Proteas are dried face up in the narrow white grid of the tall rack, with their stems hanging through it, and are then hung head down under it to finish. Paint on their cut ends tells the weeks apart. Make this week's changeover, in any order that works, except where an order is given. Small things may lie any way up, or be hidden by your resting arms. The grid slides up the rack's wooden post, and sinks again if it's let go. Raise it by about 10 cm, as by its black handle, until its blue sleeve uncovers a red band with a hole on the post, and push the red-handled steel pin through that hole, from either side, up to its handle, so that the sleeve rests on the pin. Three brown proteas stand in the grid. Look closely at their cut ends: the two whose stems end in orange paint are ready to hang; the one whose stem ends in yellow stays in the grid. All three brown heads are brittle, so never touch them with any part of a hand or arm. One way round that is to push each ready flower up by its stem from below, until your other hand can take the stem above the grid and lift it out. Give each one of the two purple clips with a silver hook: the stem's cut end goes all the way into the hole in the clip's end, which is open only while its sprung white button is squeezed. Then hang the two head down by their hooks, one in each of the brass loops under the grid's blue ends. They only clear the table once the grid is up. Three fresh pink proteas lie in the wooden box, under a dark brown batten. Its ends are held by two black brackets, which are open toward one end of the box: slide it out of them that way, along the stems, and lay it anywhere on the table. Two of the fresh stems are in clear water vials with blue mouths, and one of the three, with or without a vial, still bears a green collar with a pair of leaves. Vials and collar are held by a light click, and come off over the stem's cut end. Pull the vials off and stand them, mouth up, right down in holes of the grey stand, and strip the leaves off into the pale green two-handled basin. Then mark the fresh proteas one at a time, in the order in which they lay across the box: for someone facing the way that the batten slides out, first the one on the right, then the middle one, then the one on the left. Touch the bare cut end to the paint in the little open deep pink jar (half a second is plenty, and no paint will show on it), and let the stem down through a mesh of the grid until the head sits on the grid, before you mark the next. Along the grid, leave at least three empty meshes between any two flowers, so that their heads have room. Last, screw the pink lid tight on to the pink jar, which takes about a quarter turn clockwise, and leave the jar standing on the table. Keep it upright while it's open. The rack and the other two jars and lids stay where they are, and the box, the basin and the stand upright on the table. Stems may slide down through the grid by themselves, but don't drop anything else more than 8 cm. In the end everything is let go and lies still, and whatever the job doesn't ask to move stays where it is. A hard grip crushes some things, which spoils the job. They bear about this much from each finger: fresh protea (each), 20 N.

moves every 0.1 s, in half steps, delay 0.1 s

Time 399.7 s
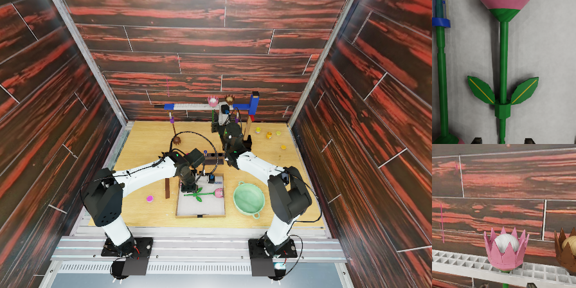C551 R505629401472484595596500528025 L483698334520598500503499400029

L560526511503496495500
L558518518506494494500
L553512522508492491500
L555514521506494492500
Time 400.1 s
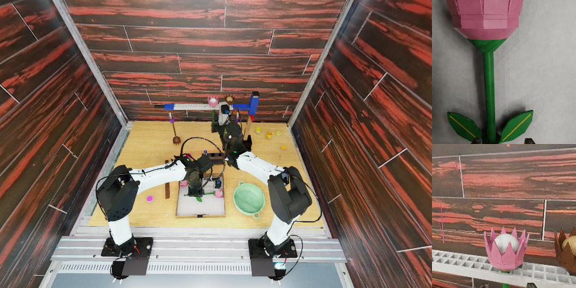C551 R505629401472484595596500528025 L490704333519598498502498400029

L543510516505494494500
L532508517505494494500
L526506517506494494500
L524508516506494494500
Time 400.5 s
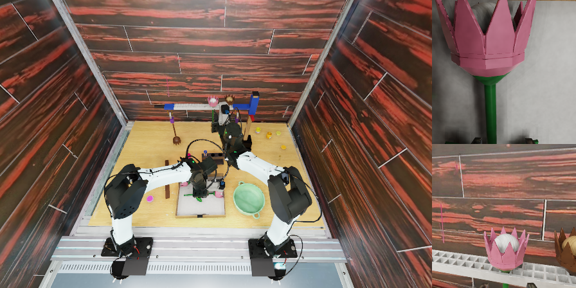C551 R505629401472484595596500528025 L493708334520598499503498400029

L523512514505496494500
L518512511503496497500
L513516509
L512516507
